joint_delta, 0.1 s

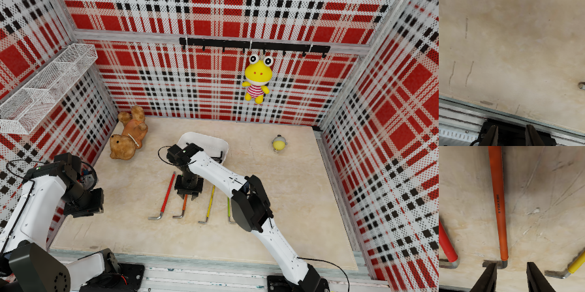R joints 51 145 136 -81 -11 51, 278 95 52, -18 12 -98, -1 -99 -12, 33. L joints 25 71 56 -75 0 5, 169 385 127, 1 0 -100, 34 -94 1, 27. Camera -53 -29 802, 63 1 -78, 6 -100 3

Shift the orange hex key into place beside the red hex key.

R494435478459500491501 L500500500500500500501
